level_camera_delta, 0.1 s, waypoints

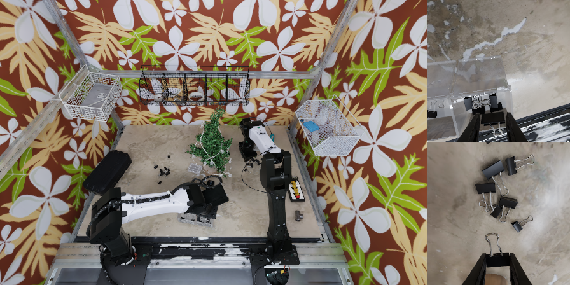R 174 818 560, -1 100 -1, 27 -1 -96, 25. L -22 798 273, 13 96 23, 96 -7 -28, 26. Camera 891, 0 77 64, 100 0 0

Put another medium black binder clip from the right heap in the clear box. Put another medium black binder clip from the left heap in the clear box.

R500500500500501499487 L499511498499504499486
